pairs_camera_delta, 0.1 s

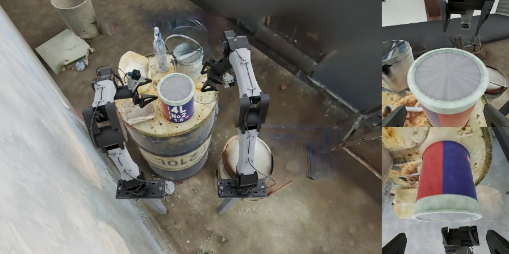R 54 -199 939, -61 35 71, -1 89 -45, 92. L -168 -165 940, 91 -16 37, 33 84 -43, 92. Camera 1842, -1 -46 -89

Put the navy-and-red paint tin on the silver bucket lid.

R: position x=-14 y=-6 z=+5 rotation rx=-3.3 ry=-1.6 rz=+4.3 | L: position x=+0 y=+1 z=+2 rotation rx=-0.4 ry=+0.1 rz=-0.1
